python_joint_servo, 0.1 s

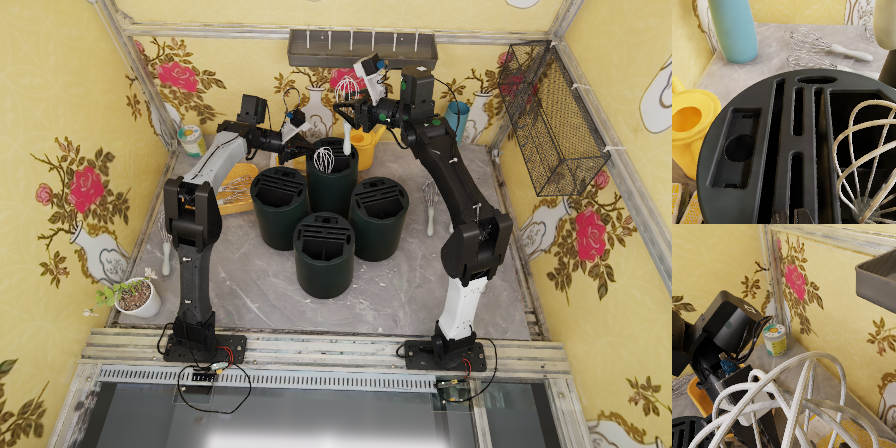R joints 18 109 115 -20 -43 -3, 475 -31 398, 46 87 -19, 86 -49 -12, 45. L joints -12 126 117 -39 59 49, 494 55 224, 16 -91 -39, -99 -14 -6, 2. Camera -199 -27 941, 53 1 -85, 3 -100 1
right.servo_j([0.313, 1.901, 1.998, -0.348, -0.751, -0.050])
right.gripper.move(0.045)
left.servo_j([-0.208, 2.207, 2.037, -0.685, 1.027, 0.847])
left.gripper.move(0.002)

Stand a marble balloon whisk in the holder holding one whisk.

right.servo_j([0.314, 1.877, 1.953, -0.217, -0.781, -0.036])
right.gripper.move(0.000)
left.servo_j([-0.215, 2.219, 1.999, -0.720, 0.969, 0.834])
left.gripper.move(0.001)
